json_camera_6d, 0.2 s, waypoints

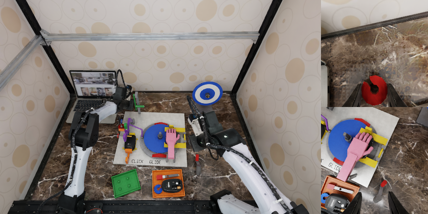R 155 149 762, -19 21 96, 93 -29 24, 42. L -198 -23 1121, 19 -4 98, 96 21 -18, 40. Camera 879, 0 -65 -76
{"right": {"position": [0.155, 0.149, 0.762], "rotation": [-0.327, -0.935, 0.140, 0.926, -0.287, 0.245], "gripper": 0.042}, "left": {"position": [-0.198, -0.023, 1.121], "rotation": [0.199, -0.977, -0.074, 0.962, 0.209, -0.176], "gripper": 0.040}}

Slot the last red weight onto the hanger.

{"right": {"position": [0.155, 0.150, 0.762], "rotation": [-0.327, -0.935, 0.140, 0.926, -0.287, 0.245], "gripper": 0.042}, "left": {"position": [-0.228, -0.026, 1.032], "rotation": [0.300, -0.951, -0.068, 0.924, 0.308, -0.229], "gripper": 0.035}}
